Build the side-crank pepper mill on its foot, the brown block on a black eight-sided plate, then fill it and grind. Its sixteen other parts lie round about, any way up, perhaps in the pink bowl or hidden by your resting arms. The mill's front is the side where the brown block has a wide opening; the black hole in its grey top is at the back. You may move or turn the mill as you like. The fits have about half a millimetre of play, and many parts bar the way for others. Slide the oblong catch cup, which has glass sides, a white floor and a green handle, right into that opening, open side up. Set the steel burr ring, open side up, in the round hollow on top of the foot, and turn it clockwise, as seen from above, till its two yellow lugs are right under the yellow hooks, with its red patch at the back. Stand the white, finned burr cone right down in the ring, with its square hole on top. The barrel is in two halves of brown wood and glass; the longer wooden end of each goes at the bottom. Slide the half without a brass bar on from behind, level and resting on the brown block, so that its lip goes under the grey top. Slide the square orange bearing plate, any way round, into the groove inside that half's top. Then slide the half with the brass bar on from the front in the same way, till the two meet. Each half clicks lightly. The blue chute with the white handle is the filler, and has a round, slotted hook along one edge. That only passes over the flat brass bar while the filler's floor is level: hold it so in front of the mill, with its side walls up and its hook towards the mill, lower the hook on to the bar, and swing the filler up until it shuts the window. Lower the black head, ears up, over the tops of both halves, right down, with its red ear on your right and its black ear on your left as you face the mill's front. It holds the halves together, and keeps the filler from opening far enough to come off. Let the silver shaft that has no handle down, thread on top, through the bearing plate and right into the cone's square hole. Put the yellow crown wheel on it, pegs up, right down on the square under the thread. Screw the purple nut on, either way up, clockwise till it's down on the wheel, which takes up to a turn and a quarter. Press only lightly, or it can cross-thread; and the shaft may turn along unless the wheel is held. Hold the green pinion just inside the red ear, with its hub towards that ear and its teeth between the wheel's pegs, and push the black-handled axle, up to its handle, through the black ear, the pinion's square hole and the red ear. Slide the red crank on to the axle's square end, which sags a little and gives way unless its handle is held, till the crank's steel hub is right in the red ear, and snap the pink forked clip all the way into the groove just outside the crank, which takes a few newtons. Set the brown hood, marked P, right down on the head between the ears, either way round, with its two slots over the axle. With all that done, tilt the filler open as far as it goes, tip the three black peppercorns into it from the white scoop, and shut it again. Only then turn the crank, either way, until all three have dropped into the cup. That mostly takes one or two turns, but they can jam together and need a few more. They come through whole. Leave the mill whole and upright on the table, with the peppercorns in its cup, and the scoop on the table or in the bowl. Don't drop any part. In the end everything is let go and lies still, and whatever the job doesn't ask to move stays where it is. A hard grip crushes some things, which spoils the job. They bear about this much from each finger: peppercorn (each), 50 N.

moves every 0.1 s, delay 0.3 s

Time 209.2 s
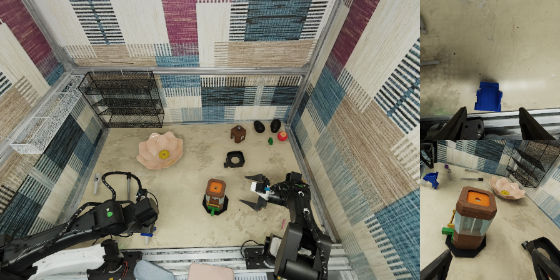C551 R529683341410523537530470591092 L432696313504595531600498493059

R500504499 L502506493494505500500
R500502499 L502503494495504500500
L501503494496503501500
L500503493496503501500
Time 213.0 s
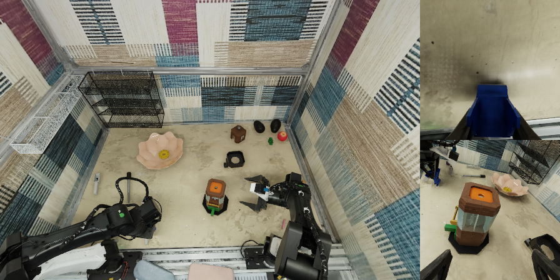C551 R529685340410526536528471591092 L431712311503598520599500486040

L501493501
L501484502
L501476501501500499490
L499475500
L496478498
L494487497
L494494496
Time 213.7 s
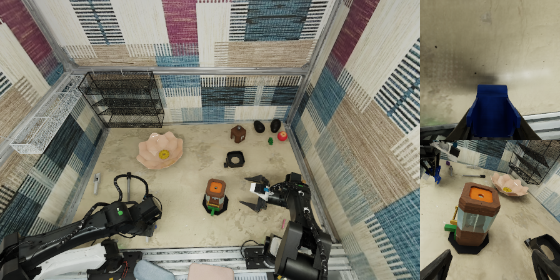C551 R529685340410526536528471591092 L433706312505598521599498486040

L495497497
L497498498
L498497499
L499497500
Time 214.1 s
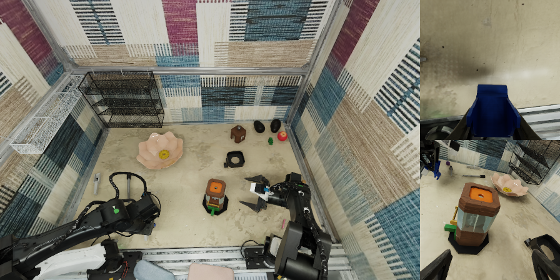C551 R529685340410526536528471591092 L432703312504598521599498486040

L499497500
hold
hold
hold
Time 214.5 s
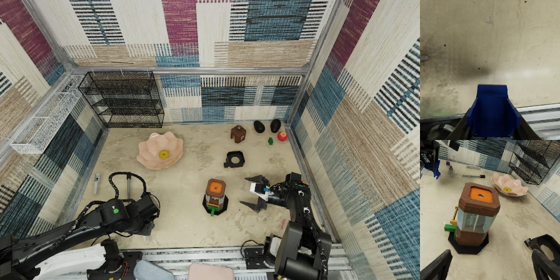C551 R529685340410526536528471591092 L432703311504598520599499486040

hold
L505500507500498500490
L510501513500496500490
L524502528500491501490
L536503541500487500490
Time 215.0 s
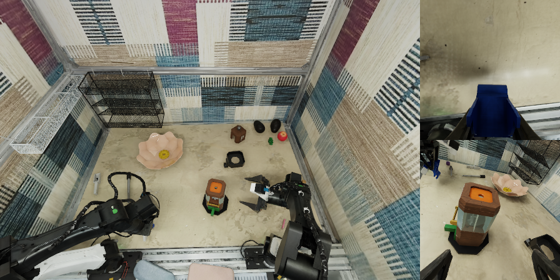C551 R529685340410526536528471591092 L432702311504598520599499486040

L546503552501484498490
L548505556502482497490
L538507545503485496490
L527512532503488497490
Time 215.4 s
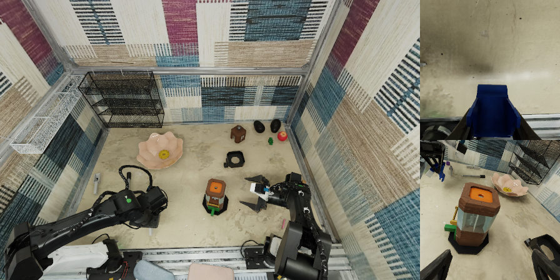C551 R529685340410526536528471591092 L440703321498599517600503496040

L513518516502492499490
L505521508501494500490
L502520505501496500490
L499520502
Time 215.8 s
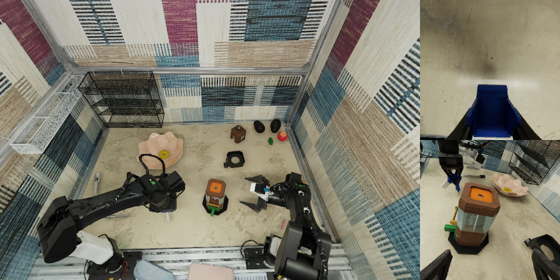C551 R529685340410526536528471591092 L450705331499598519600500507040

L497518501
L496516500
L496513500
L495512499
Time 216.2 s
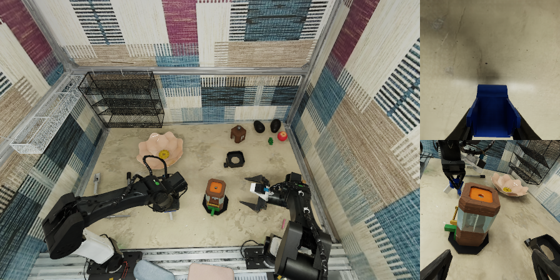C551 R529685340410526536528471591092 L452708333500598519600498509040

L495511499
L494511498499498502490
L494511498499498502490
L494511498499498503490
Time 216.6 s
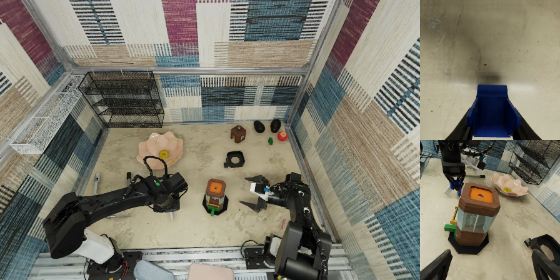C551 R529685340410526536528471591092 L452709333500598520600498509040

L495508499
L497505500
L498502500
hold
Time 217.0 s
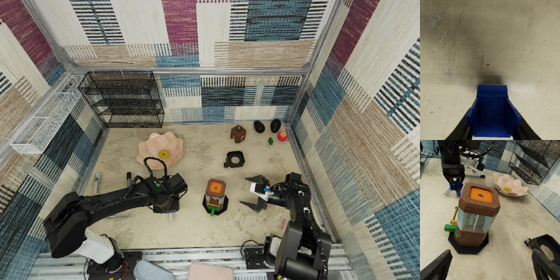C551 R529685340410526536528471591092 L451711333499598519599499511040

hold
hold
hold
L499501499500500500519
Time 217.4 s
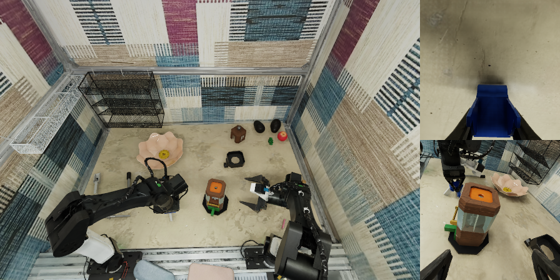C551 R529685340410526536528471591092 L451712333498598519599500511040

L499501499500500500519
L499500500500501500514
L502497501
L503496501
L503496501
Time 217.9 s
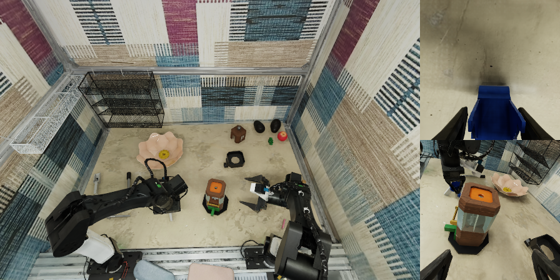C551 R529685340410526536528471591092 L451713333497598519599500512057

L503493500
L504489499
L504481497
L503474496
L502470494
L501470493
L499480493
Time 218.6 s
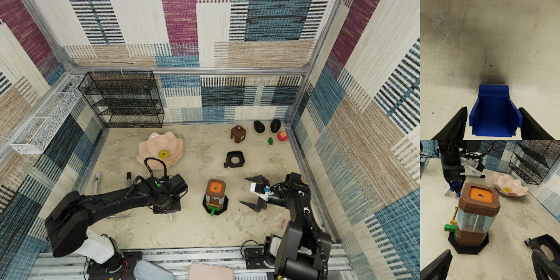C551 R529685340410526536528471591092 L451711333498598520599500512058

L498489493
L497495494
L499496495
L500496497
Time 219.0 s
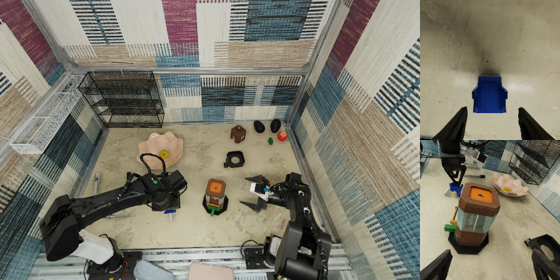C551 R529685340410526536528471591092 L452703333499598521599499511058

L501496497
L501496498
L501496499
L501497500
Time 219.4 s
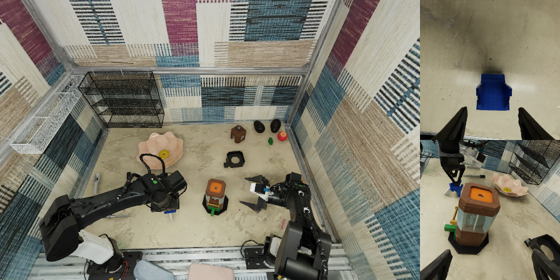C551 R529685340410526536528471591092 L451703331498598519599500511058

L501498501
hold
hold
hold
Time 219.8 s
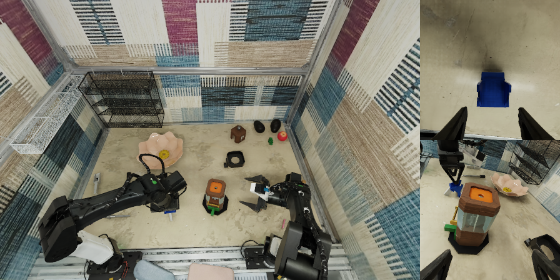C551 R529685340410526536528471591092 L451702331498598520599500511058

L500498498501500501492
L500495496502500502492
L499491489507499505474
L498487485511498507478
L498495479514498506488
L497506477516497504500
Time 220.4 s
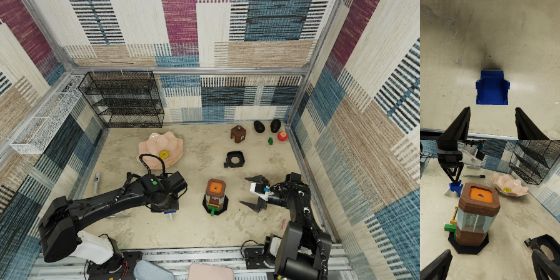C551 R529685340410526536528471591092 L452701330497598521599500511046

L495520479516496502500
L496529483515496500500
L500528496512495498500
L502525505510495497500
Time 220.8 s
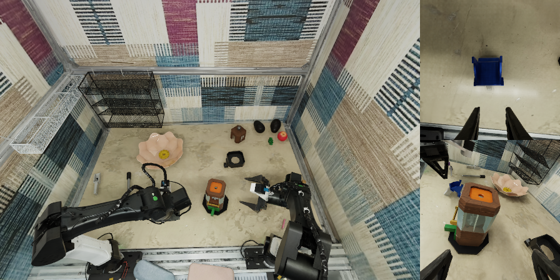C551 R529685340410526536528471591092 L453700320495594535600503507029

L502518511507495497500
L500517511505497499500
L498514508503498500500
L497512505
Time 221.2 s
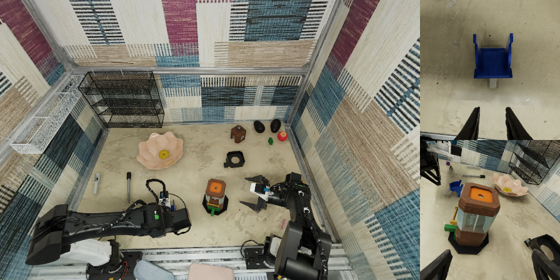C551 R529685340410526536528471591092 L453707318496591542600501509029

L495510504501499503500
L494509503501499503500
L494509503501499504500
L493509503501499504500
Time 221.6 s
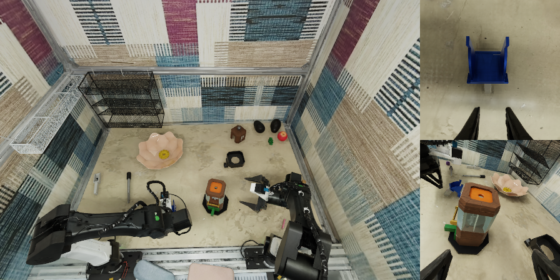C551 R529685340410526536528471591092 L454708319498590544599497510029

L494508502500499503500
L495505501
hold
hold
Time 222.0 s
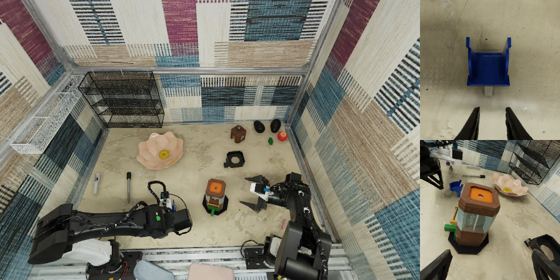C551 R529685340410526536528471591092 L454710319496589545599499511029

hold
L500504502
L499508503
L498514506
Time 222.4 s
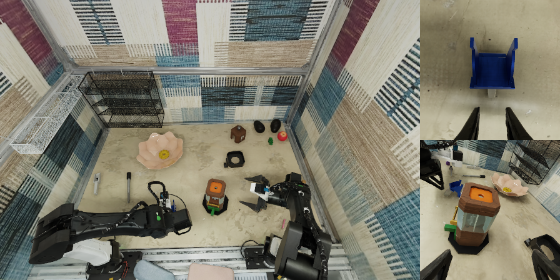C551 R529685340410526536528471591092 L453710320496589545599499512029

L499518508
L501519510
L504518510501502500500
L506514508
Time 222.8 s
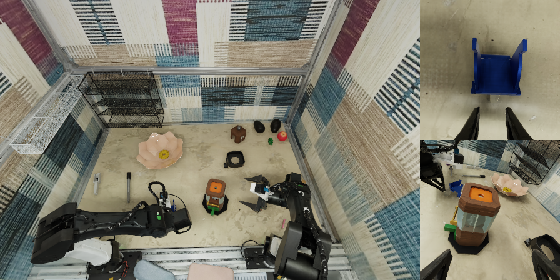C551 R529685340410526536528471591092 L452713321494589545599500513029

L506511506501503499500
L505505505
L504502503
L503500502
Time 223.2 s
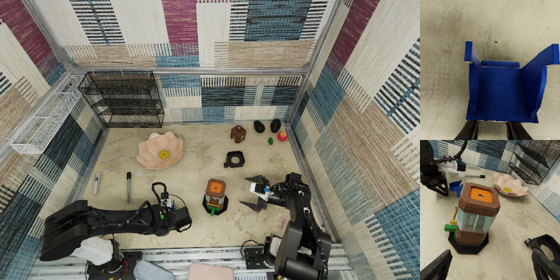C551 R529685340410526536528471591092 L451719323493589545599501513029

L502500501
hold
hold
hold
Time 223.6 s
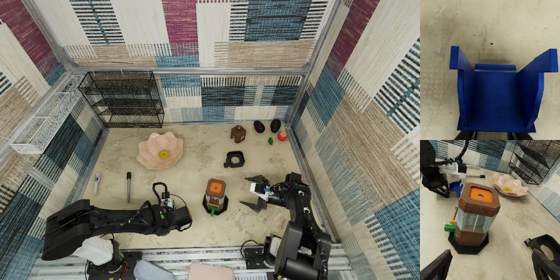C551 R529685340410526536528471591092 L452720324494589545599500513029

L500500500499500500472
L500500500499500500472
L500500500500500500490
L501500499500500500492
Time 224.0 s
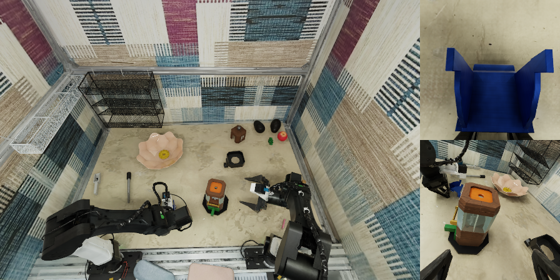C551 R529685340410526536528471591092 L452720324495589545599500512011

L501500499500500499492
L500500499500500500492
L500493499
L501486499
L500476499
L502466500
L504470501500500497492
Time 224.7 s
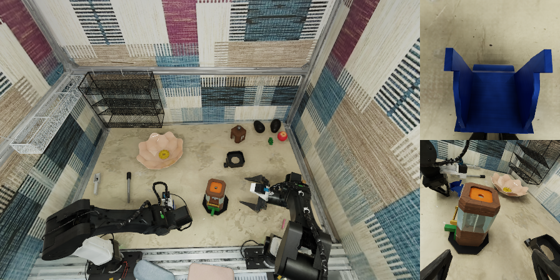C551 R529685340410526536528471591092 L452720325494589545599501512010

L502479500
L499490499
L500493498
L502493499
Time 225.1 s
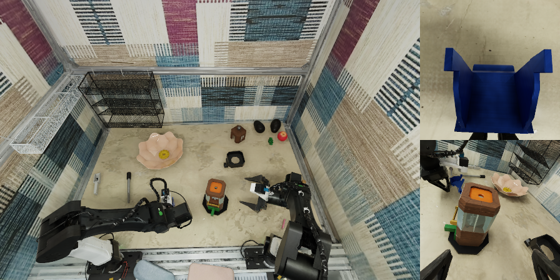C551 R529685340410526536528471591092 L452713325494589545599500512010

L504493499
L504493500
L504494501
L503496501
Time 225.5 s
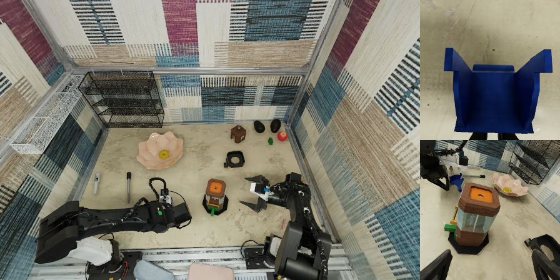C551 R529685340410526536528471591092 L451713324493589545599502512010

hold
hold
hold
hold
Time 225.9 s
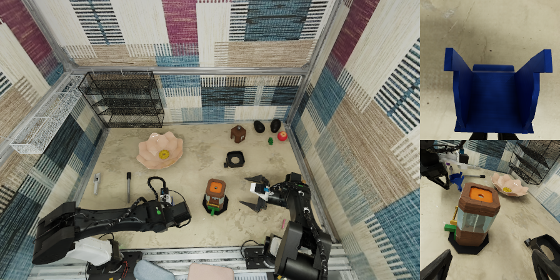C551 R529685340410526536528471591092 L452712324495589545599500511010

L508497496504501500492
L516494492508502500492
L533487484516504500492
L543482480524504500492
L553477478532504500492
L555472478537503499492
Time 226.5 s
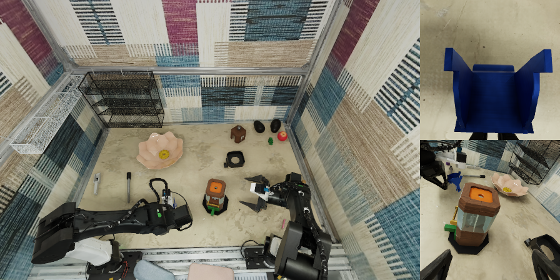C551 R529685340410526536528471591092 L456710322498588547600499507010

L551472487537502498491
L545473494535503497491
L533480510529504499491
L527485521523507500491
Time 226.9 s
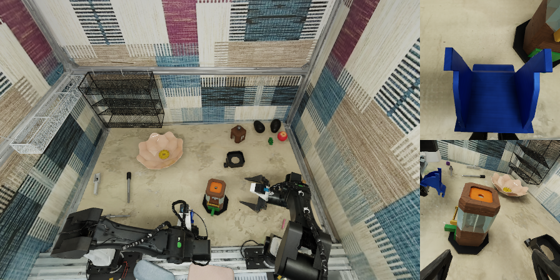C551 R529685340410526536528471591092 L476704310506574567600497494010

L522491525517508501491
L523496525514510502491
L519501523512509503491
L517503521510508503491
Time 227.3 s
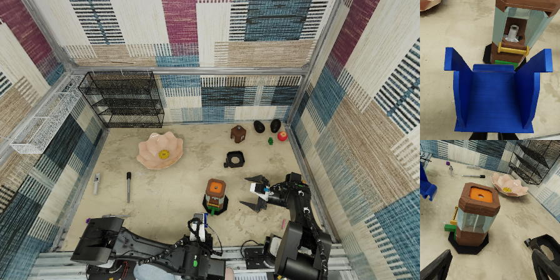C551 R529685340410526536528471591092 L490699311515556582599495485010

L514504522508506502491
L511507523507504501491
L507508520506502501491
L505508516505501500491
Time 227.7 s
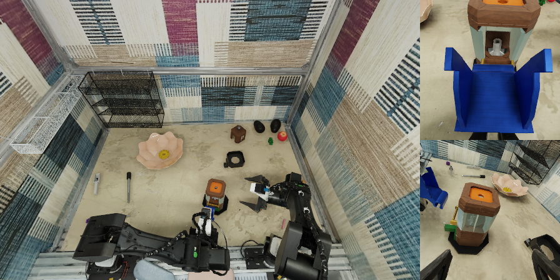C551 R529685340410526536528471591092 L494699316520552583597499478010

L504507509504501500491
L501508505503500501491
L499509502
L498509502
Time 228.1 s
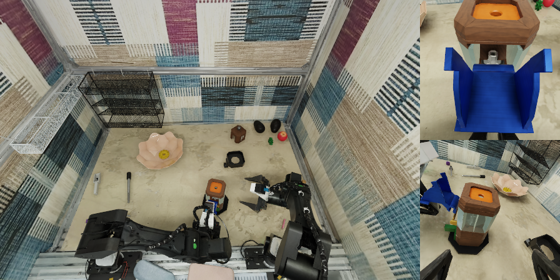C551 R529685340410526536528471591092 L497700322522549584597499476010

L498509502
L498509502
L497508502
L497505502
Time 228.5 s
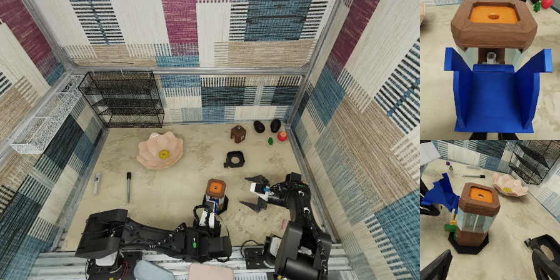C551 R529685340410526536528471591092 L497700323522549584597499475010

L498500502
L499498501
hold
hold
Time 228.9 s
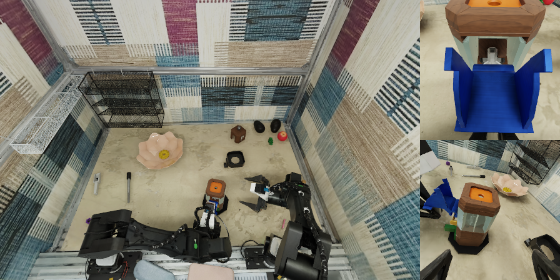C551 R529685340410526536528471591092 L497702323521548585597501475010

hold
hold
hold
L501505499
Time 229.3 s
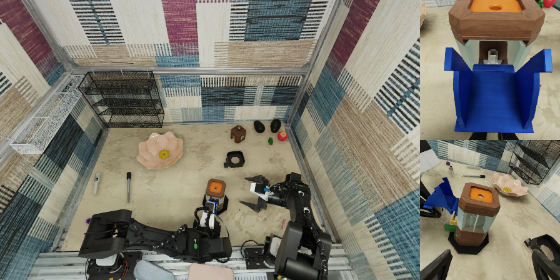C551 R529685340410526536528471591092 L497702323521547586597501476010

L501509499498501500491
L502509498
L501507499
L503503498
L503503498
L503503498
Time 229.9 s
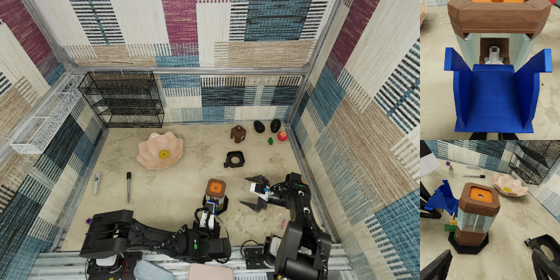C551 R529685340410526536528471591092 L496703323521547586597501476010

L502503499
L502503499
L502503498
L502503498
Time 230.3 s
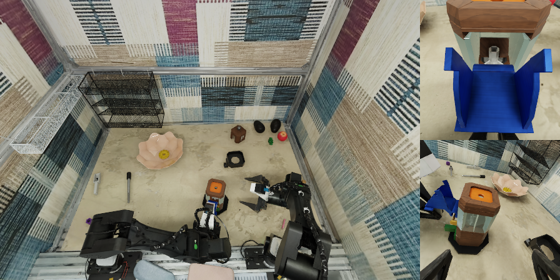C551 R529685340410526536528471591092 L496703323521547586597501476010

L501502499
hold
hold
hold
